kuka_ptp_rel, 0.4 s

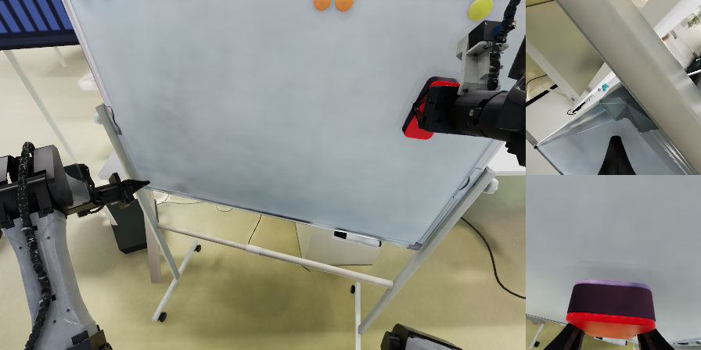R joints -22 60 69 -36 -15 -4, 322 -313 468, 91 -8 -42, -11 -99 -5, 49. L joints 28 151 92 13 67 -96, 539 341 92, 67 -68 -28, 67 40 62, 0. Camera -65 0 676, 74 -5 -68, -4 -100 2

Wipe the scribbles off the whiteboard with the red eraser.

R: PTP_REL {A1 -7.74, A2 -1.13, A3 -5.28, A4 3.28, A5 -3.17, A6 -2.50}
R: GRIP(7.7)
